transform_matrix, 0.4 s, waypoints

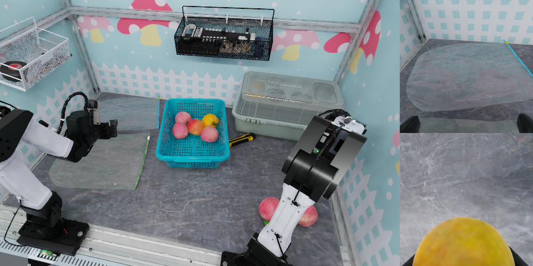R 316 -434 97, 22 26 -94, 7 -97 -25, 69. L 395 317 119, 94 15 -31, 15 -99 -1, 94. Camera -242 -194 744, 71 14 -69, 19 -98 0
right matrix: 0.974 0.070 0.215 0.316 0.012 -0.966 0.259 -0.434 0.226 -0.249 -0.942 0.097; gripper: 0.069
left matrix: 0.312 0.153 0.938 0.395 0.043 -0.988 0.147 0.317 0.949 -0.005 -0.314 0.119; gripper: 0.094

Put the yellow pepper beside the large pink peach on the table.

right matrix: 0.966 0.032 0.257 0.318 -0.036 -0.966 0.256 -0.448 0.256 -0.256 -0.932 0.056; gripper: 0.067
left matrix: 0.311 0.153 0.938 0.396 0.043 -0.988 0.147 0.317 0.950 -0.005 -0.314 0.119
